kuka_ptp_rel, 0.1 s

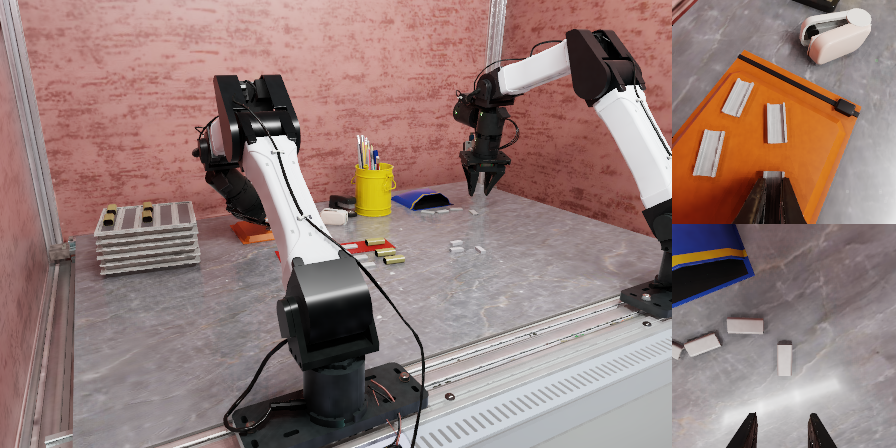R joints -1 129 110 -62 2 21, 473 -315 65, 15 -6 -99, -37 -93 0, 36. L joints -2 147 121 -38 38 52, 571 171 27, 31 -63 -71, -90 -43 0, 13. Camera -370 485 360, 85 -42 -32, -44 -90 0

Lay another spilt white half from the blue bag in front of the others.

R: PTP_REL {A1 -0.17, A2 0.98, A3 0.64, A4 0.42, A5 -0.16, A6 -0.27}
R: GRIP(36.1)
L: PTP_REL {A1 0.01, A2 0.01, A3 0.16, A4 -0.12, A5 0.01, A6 0.01}
L: GRIP(6.7)
